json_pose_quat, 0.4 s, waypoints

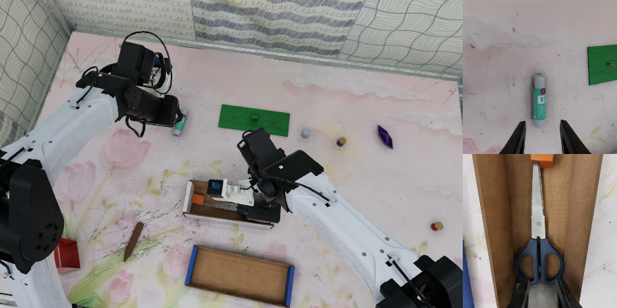R 310 -24 52, -1 17 -98, 100 2 -1, 27. L 490 203 66, 30 -28 -91, -11 -96 26, 37. Camera 150 12 767, 35 4 -94, 15 -99 1
{"right": {"position": [0.310, -0.024, 0.052], "rotation": [0.066, -0.696, -0.713, -0.058], "gripper": 0.027}, "left": {"position": [0.490, 0.203, 0.066], "rotation": [0.137, 0.977, -0.033, 0.161], "gripper": 0.037}}

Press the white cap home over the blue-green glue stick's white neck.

{"right": {"position": [0.371, -0.061, 0.102], "rotation": [0.067, -0.801, -0.586, -0.103]}, "left": {"gripper": 0.038}}
